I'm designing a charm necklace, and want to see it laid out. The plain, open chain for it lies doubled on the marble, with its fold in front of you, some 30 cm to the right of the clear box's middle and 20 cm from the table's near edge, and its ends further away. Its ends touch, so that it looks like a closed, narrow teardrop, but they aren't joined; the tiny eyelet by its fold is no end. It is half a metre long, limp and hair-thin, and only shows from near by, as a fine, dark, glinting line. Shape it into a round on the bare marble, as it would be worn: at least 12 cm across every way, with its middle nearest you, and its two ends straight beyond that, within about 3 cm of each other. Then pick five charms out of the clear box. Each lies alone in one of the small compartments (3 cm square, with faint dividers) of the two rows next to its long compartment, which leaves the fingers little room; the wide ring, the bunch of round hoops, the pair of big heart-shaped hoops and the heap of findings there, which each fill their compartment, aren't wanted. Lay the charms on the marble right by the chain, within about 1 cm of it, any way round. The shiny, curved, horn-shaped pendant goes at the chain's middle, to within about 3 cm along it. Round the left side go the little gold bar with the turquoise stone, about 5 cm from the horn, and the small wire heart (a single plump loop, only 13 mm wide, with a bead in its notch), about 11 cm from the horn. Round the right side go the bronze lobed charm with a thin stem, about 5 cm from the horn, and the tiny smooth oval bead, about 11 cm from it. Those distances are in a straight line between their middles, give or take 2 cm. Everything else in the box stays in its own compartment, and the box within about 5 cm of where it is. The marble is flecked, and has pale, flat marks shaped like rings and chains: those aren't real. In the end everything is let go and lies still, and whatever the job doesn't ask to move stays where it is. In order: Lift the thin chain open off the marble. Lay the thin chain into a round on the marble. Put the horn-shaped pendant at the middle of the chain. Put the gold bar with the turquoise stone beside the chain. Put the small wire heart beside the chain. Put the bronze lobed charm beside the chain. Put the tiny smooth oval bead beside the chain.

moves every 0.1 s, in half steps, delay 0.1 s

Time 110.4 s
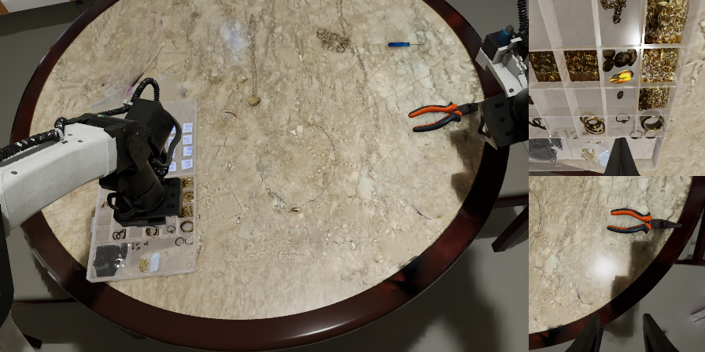C559 R572640351488591539596500529040 L442672330500600498600500506000

L500526504
L500528502
L500526502
L500528502
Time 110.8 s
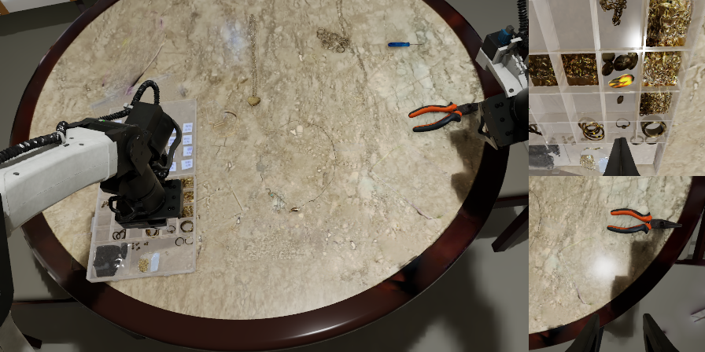C559 R572640351488591539596500529040 L442673330501600500600499506000

L502528502
L502530500
L502528498494498502500
L502528496494498502500
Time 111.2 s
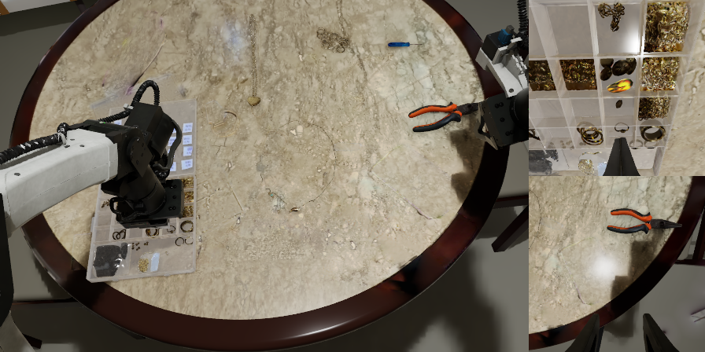C559 R572640351488591539596500529040 L442674331501600501600499506000

L502526494492498501517
L500526494492498501517
L500526494492498501511
L502526496492498501500
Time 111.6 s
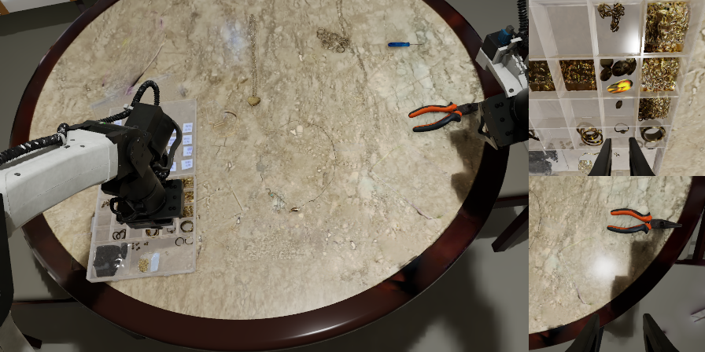C559 R572640351488591539596500529040 L442674331501600501600499506016

L502522496494498502500
L502512498
L504506502
L502506500
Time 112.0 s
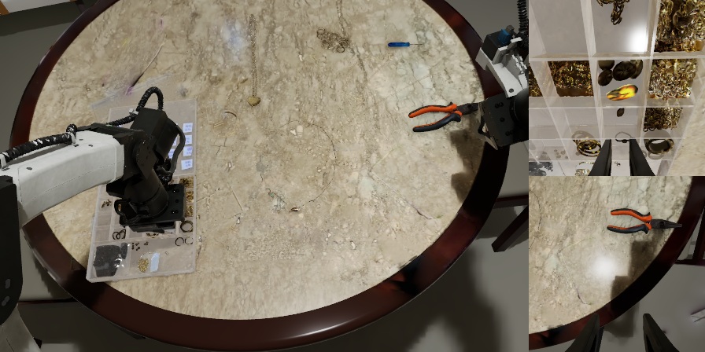C559 R572640351488591539596500529040 L442677330500600498600500506016

L502510500
L500512498
L502512496
L502510496
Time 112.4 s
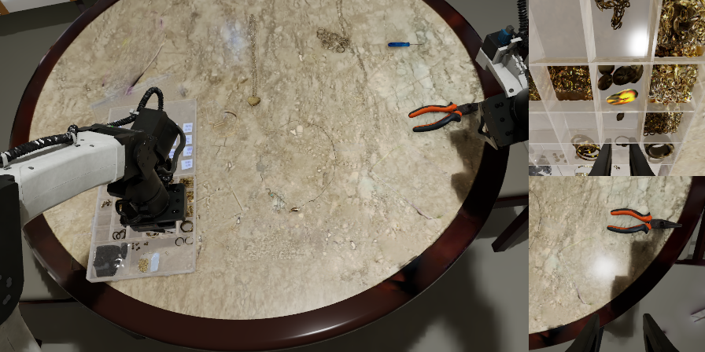C559 R572640351488591539596500529040 L442678331500600499600500507016

L500510494
L500510494
L501510492498500500495
L501510492496500500495
L500506494498500500495
L502506494498500500495
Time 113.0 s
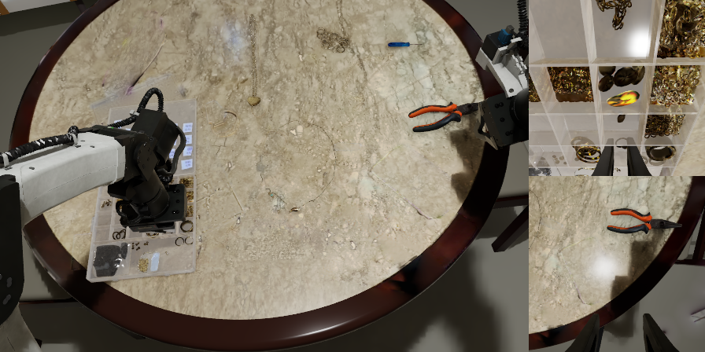C559 R572640351488591539596500529040 L442678331500600499600500507011

L502506494498500500495
L502506494496500500495
L500506494496500500495
L500506494496500500495
